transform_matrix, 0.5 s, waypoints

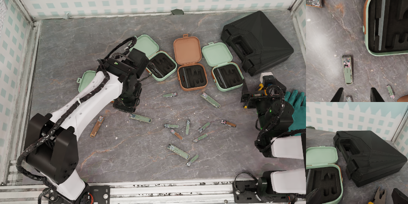R 353 -317 103, 98 -6 -19, -2 -98 18, 91. L 291 128 94, 6 -2 -100, 95 -32 6, 35. Camera -20 47 880, 37 1 -93, -3 -100 -2
right matrix: 0.196 -0.023 0.980 0.353 0.175 -0.983 -0.058 -0.317 0.965 0.183 -0.189 0.103; gripper: 0.091
left matrix: 0.319 0.946 0.056 0.291 0.948 -0.318 -0.017 0.128 0.001 0.059 -0.998 0.094; gripper: 0.035

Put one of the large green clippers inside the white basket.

right matrix: 0.195 -0.023 0.980 0.353 0.175 -0.983 -0.058 -0.317 0.965 0.183 -0.188 0.103
left matrix: 0.320 0.947 -0.005 0.276 0.947 -0.320 0.008 0.132 0.006 -0.007 -1.000 0.086; gripper: 0.036
